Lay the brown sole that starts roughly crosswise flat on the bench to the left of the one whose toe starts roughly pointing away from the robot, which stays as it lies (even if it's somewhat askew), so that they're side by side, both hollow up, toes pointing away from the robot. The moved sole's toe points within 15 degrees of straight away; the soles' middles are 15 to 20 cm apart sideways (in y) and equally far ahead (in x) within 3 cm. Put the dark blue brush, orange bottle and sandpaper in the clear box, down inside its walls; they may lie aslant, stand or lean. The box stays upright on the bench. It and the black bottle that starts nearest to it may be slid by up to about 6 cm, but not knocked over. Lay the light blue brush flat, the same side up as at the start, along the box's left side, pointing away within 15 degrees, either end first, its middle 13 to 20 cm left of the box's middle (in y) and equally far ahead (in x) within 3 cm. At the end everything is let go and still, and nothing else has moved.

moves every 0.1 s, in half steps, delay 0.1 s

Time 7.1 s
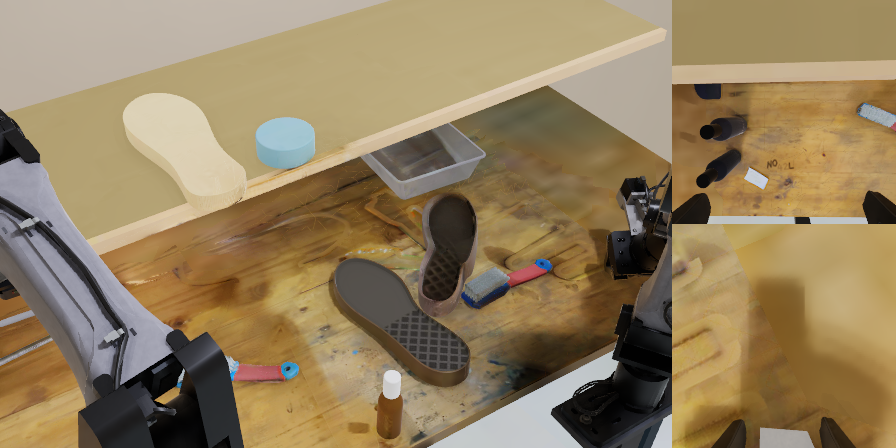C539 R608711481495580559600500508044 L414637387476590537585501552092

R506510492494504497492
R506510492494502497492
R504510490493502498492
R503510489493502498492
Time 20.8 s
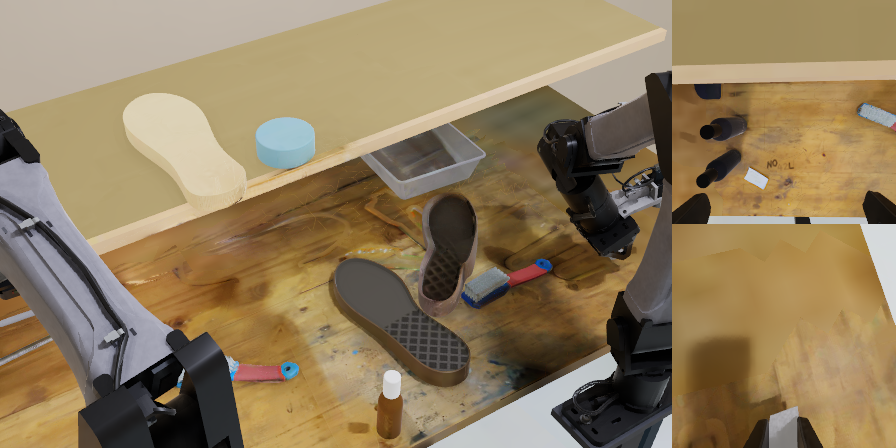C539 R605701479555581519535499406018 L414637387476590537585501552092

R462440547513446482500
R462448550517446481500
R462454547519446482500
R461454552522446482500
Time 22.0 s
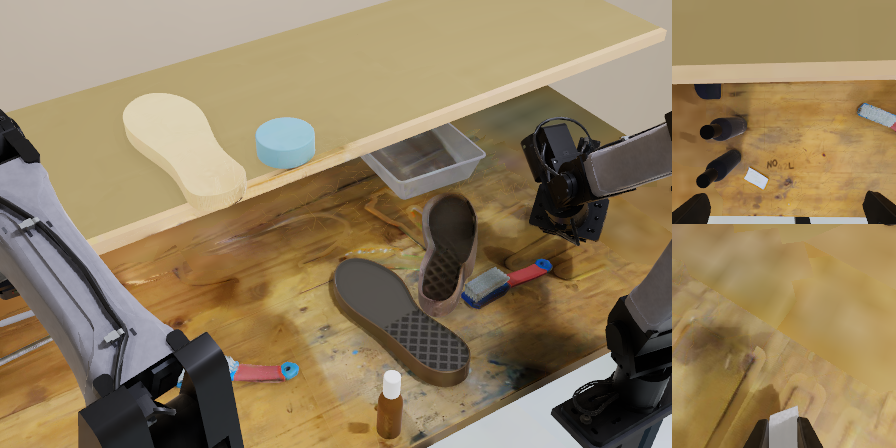C539 R587698491530571563592495461018 L414637387476590537585501552092

R429444562534442504500
R429442562535442505500
R429442562537442506500
R431442561537442506500
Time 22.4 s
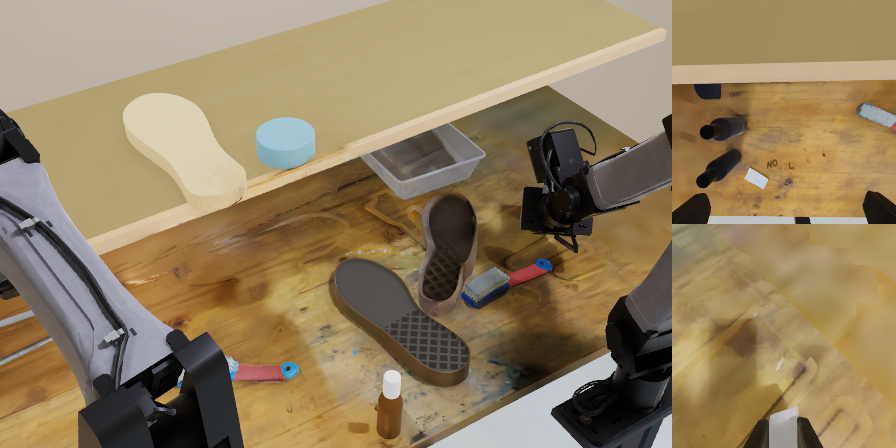C539 R579698496511567573599497488018 L414637387476590537585501552092

R431444558535440508500
R429448557532440508500
R430448554534440509500
R430448551534442509500
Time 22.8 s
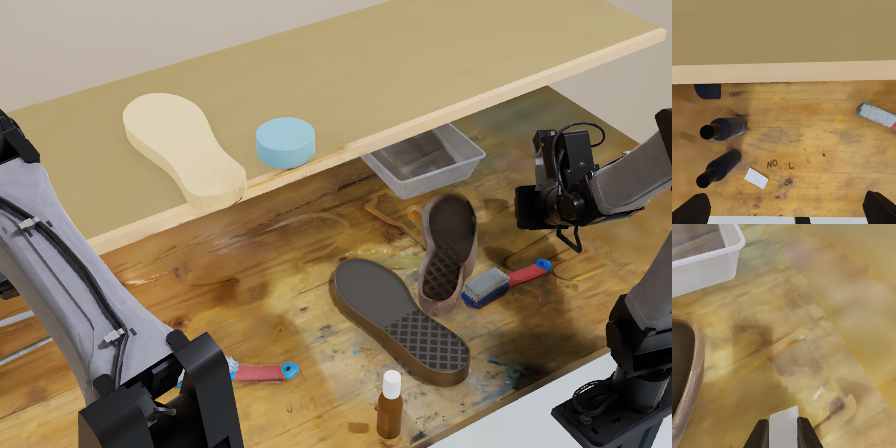C539 R574698500493563577599498510018 L414637387476590537585501552092

R441446543531454509500
R447444540529460511500
R451442539529464511500
R455444540528468509500
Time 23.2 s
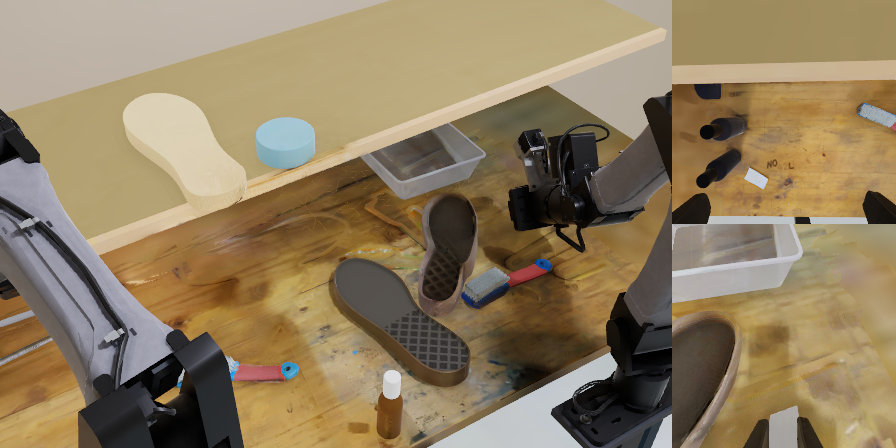C539 R568699503473560576595501533018 L414637387476590537585501552092

R457440542528470509500
R465436542528478509500
R468434547528480509500
R469436549528480509500
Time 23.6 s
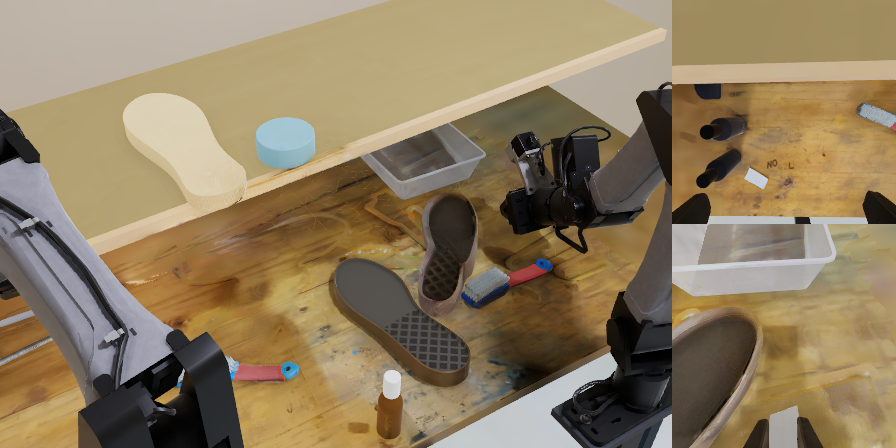C539 R565700503465559573591502542018 L414637387476590537585501552092

R471440550527480510500
R474440545525484509500
R478438541524488508500
R478434538525492506500
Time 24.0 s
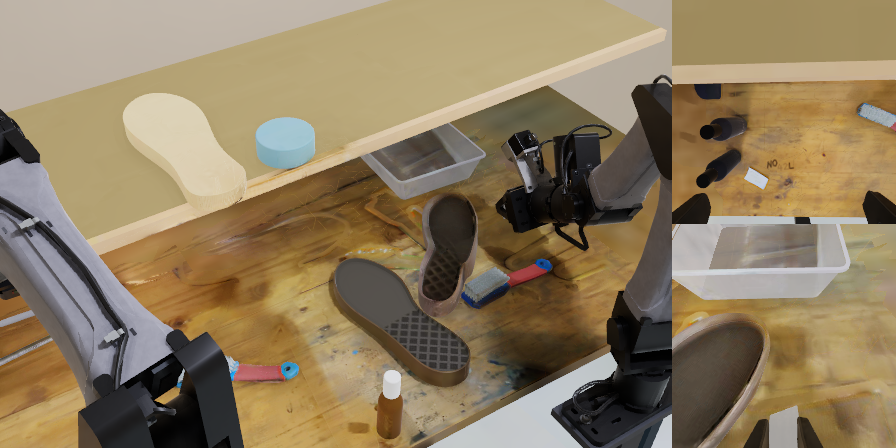C539 R564700505460557571588503547018 L414637387476590537585501552092

R481436538524494508500
R484438535524496508500
R485438536523496506500
R487446532521496505500
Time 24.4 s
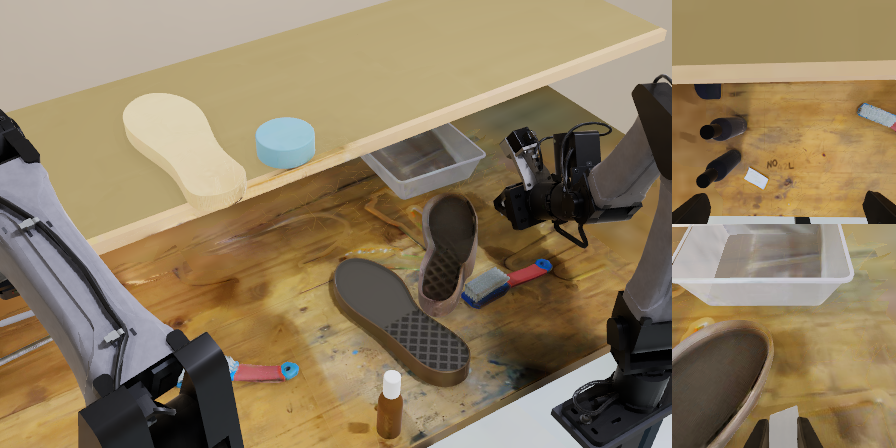C539 R563698506458555572587502549018 L414637387476590537585501552092

R490460521515498505500
R494478508508498503500
R496490501
R499494499
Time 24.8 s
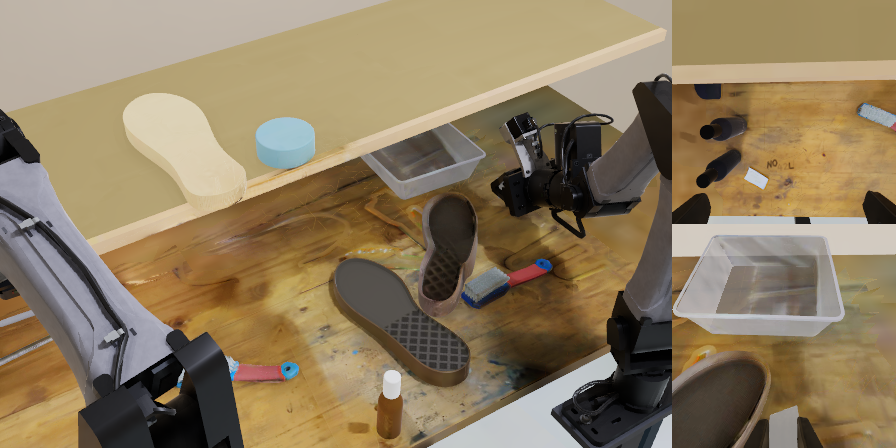C539 R561693510456549575586500550018 L414637387476590537585501552092

R499494499
R500494500
hold
hold
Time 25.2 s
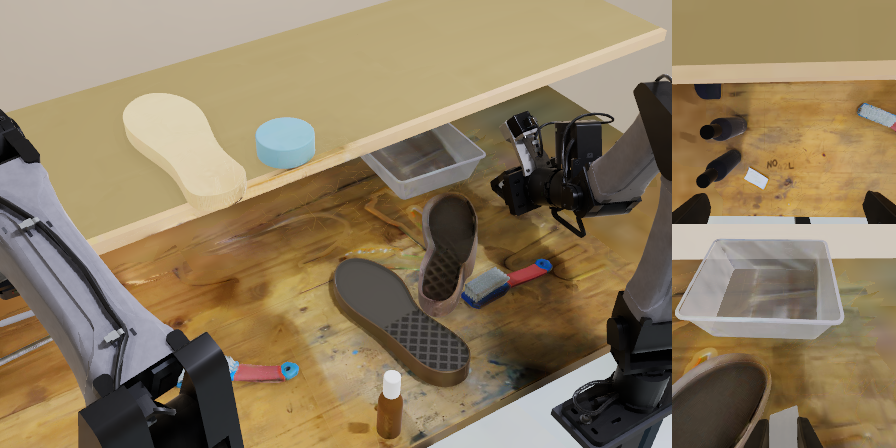C539 R561692510456548576586500550018 L414637387476590537585501552092

hold
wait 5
R488496522511504506500
R475490549522504512500
R460490571529506516500
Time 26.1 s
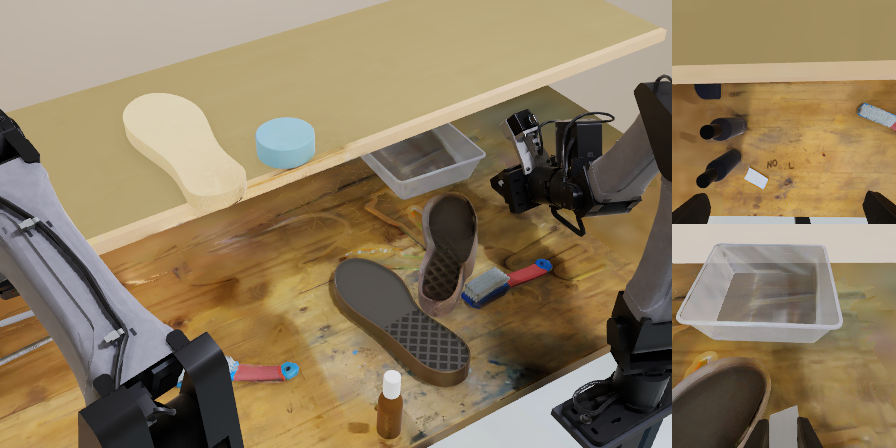C539 R560691512455544577586500551018 L414637387476590537585501552092

R454492582531508518500
R460484574529510516500
R462472578529510516500
R462470578527510516500
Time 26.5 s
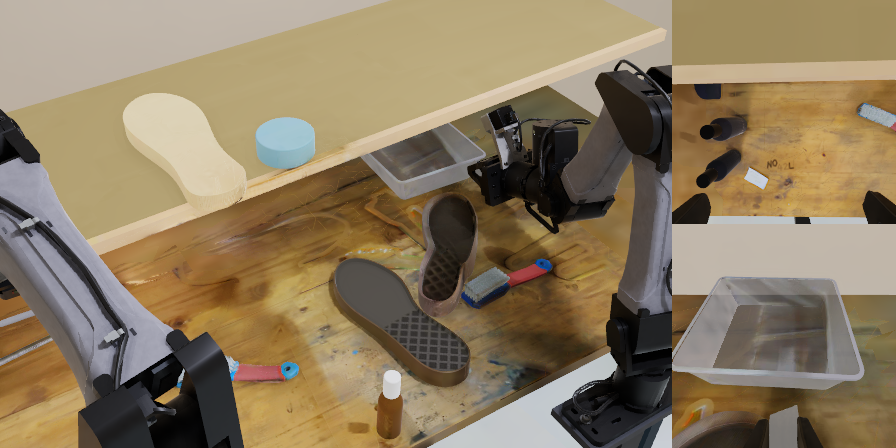C539 R551691523451532581586500551018 L414637387476590537585501552092

R460476580524510513500
R457490577518510513500
R457502574515510510500
R459510573511510509500
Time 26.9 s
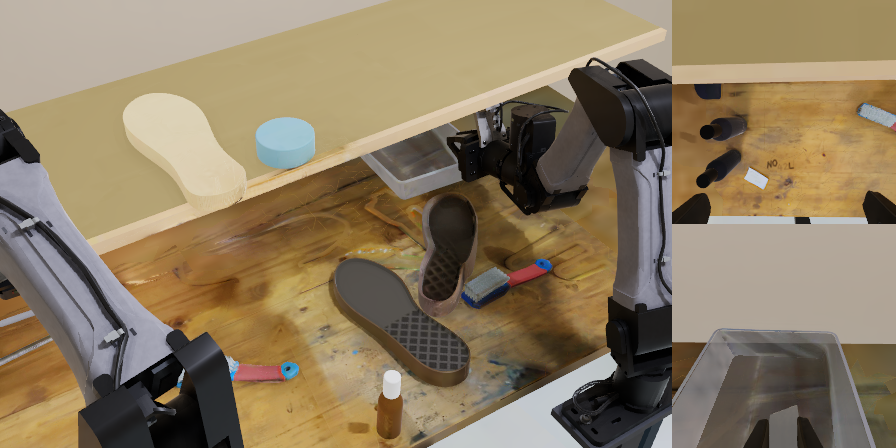C539 R543685536450518585586499551018 L414637387476590537585501552092

R460518571507508507500
R459526570506508506500
R469532555501508504500
R472550549492508500500
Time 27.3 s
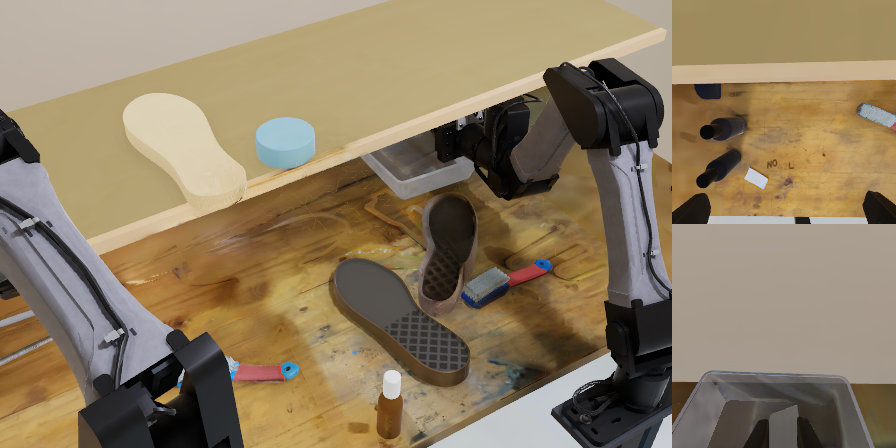C539 R536683547450511586586499551018 L414637387476590537585501552092

R474564548486506497500
R476580548476506490500
R481600541466506485500
R492616524455506479500
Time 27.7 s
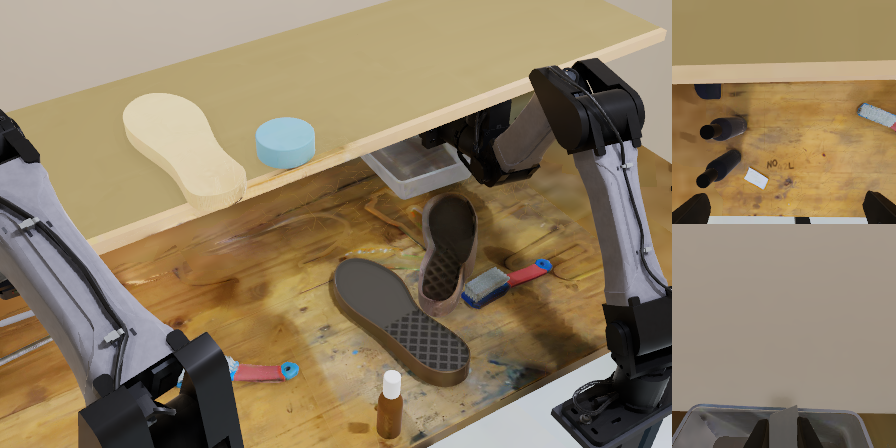C539 R530682556450511586586499551018 L414637387476590537585501552092

R498622513452506476500
R504614502458506479500
R507614499461506479500
R509610497464506479500
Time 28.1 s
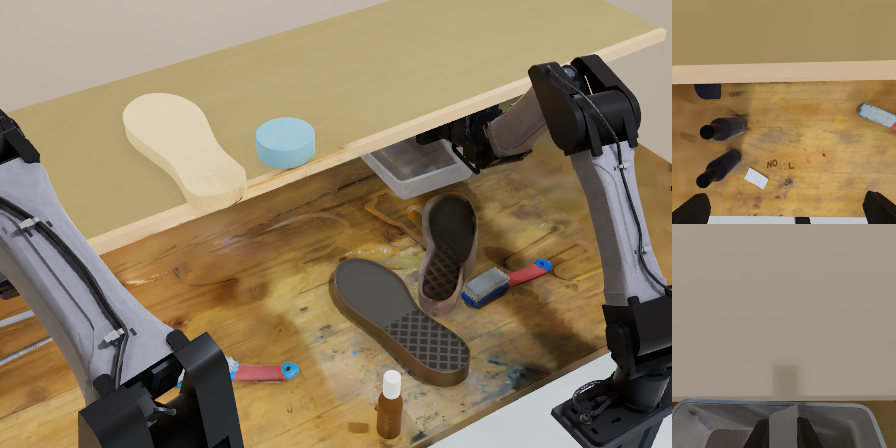C539 R529687559451524584586501550018 L414637387476590537585501552092

R507602499468504478500
R507596499472504480500
R509594497474504481500
R509590497478504483500
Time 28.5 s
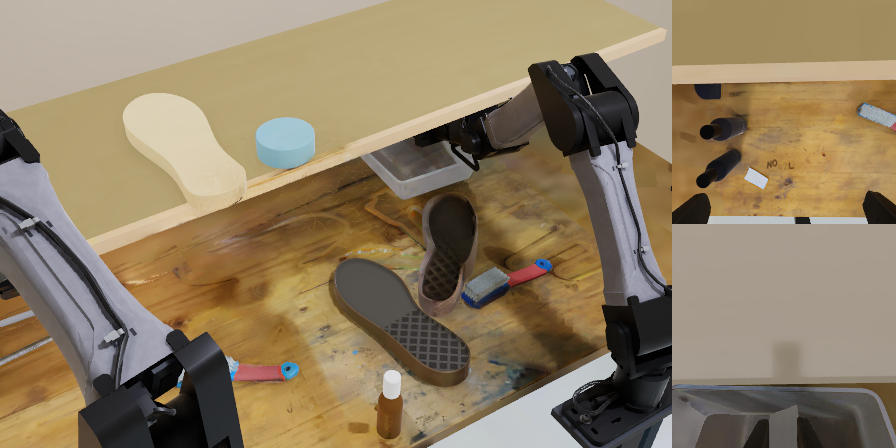C539 R529692560453535581587502550018 L414637387476590537585501552092

R500500500500500500500
R500500500500500500500
R500492503
R500494503
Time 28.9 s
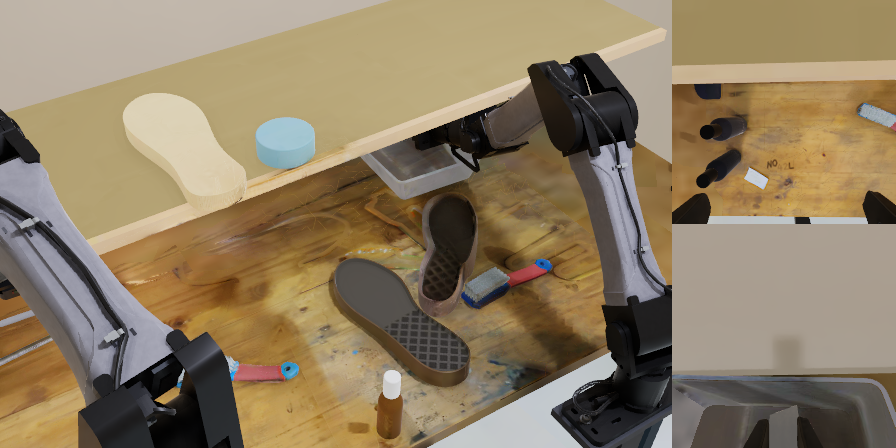C539 R529693559453538580587503550018 L414637387476590537585501552092

R501508501501502499500
R501522499499504496500
R503522500499504496500
R503532497496504493500
R503540497495506491500
R502546496493506490500
R500552494492506491500
R500552494492504491500
R499558493490504490500
R497562491490504490500
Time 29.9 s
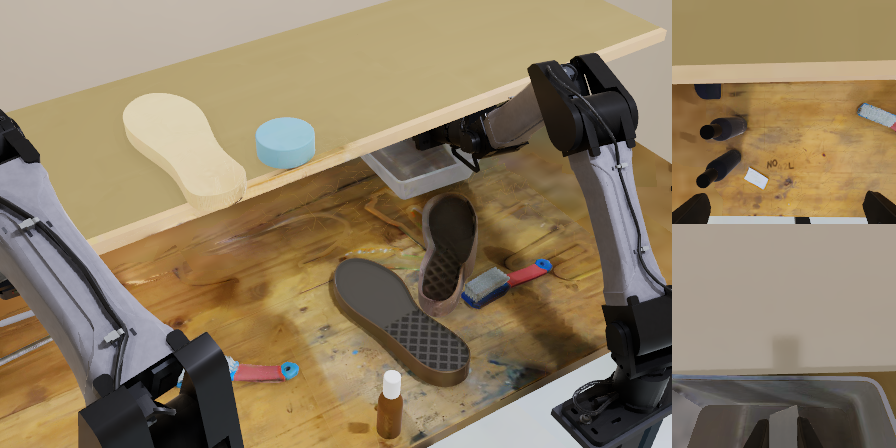C539 R530694559454538580587502549018 L414637387476590537585501552092

R496568490489504488500
R496566490489504488500
R496566490490502490500
R499562493490502490500
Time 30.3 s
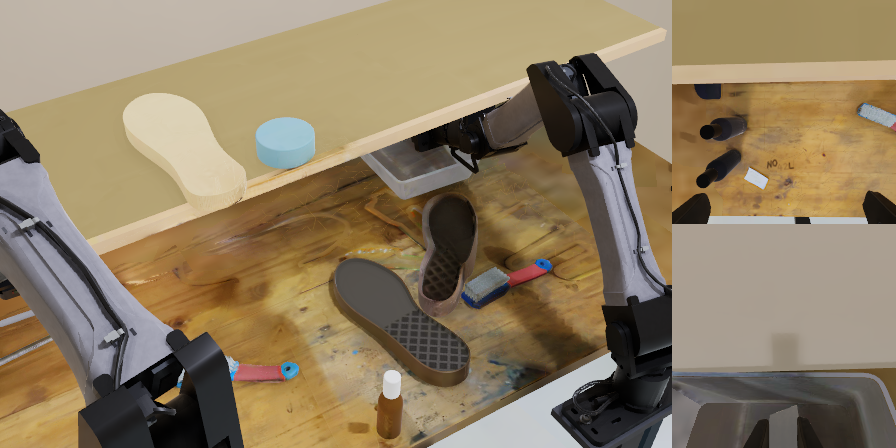C539 R529695559455539580587502549018 L414637387476590537585501552092

R500560494492502491500
R503560494492504491500
R503560494492504491500
R503552494492502491500
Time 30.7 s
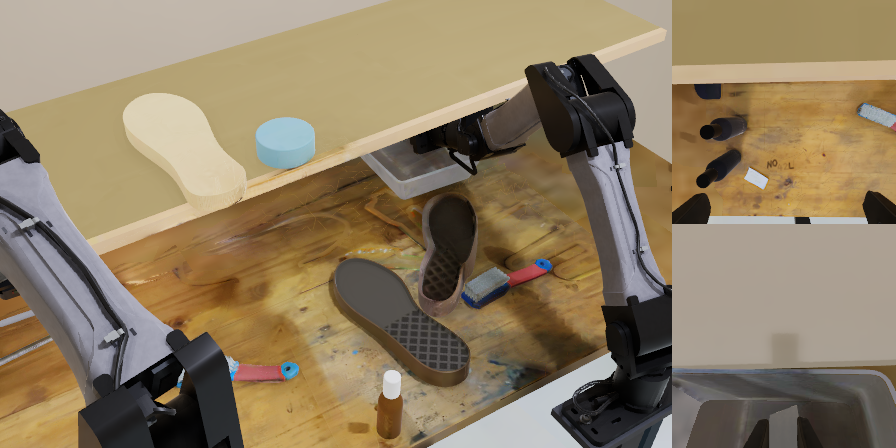C539 R529698559456542579588501548018 L414637387476590537585501552092

R503532497496502493500
R503508500
R501496501
R500496500
